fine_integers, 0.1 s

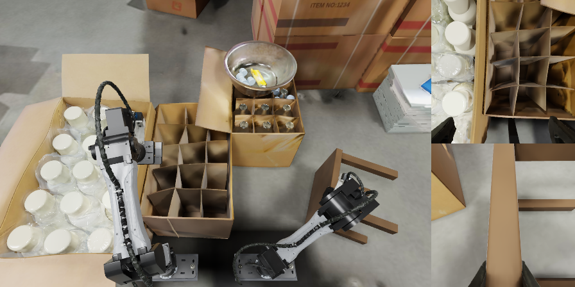R 310 -514 270, 71 -26 -65, -38 -93 -4, 30. L 281 225 635, 47 3 -88, 3 -100 -2, 93. Camera -108 3 1286, 55 0 -84, 0 -100 0
30958,-51415,27002,26931,-5516,12429,2996,28124,22487,63522,-30219,-314,-7613,9320

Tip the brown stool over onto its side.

28589,-49487,27947,28006,-2189,13836,0,28130,22482,63537,-30219,-314,-7626,9320
